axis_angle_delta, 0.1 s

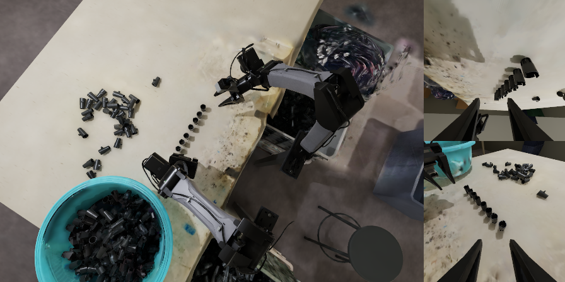R 413 -201 110, 54 67 -51, 78 -63 -1, 46. L 400 70 93, 9 -46 -88, 97 25 -3, 47. Camera 288 80 848, 9 -15 -98, -87 -50 0

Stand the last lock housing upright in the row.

right position: 0.0 0.0 0.0; rotation: -0.16 0.23 0.96 0.1
left position: 0.0 -0.3 1.1; rotation: -0.03 -0.96 -0.29 1.1; gripper: 4.7
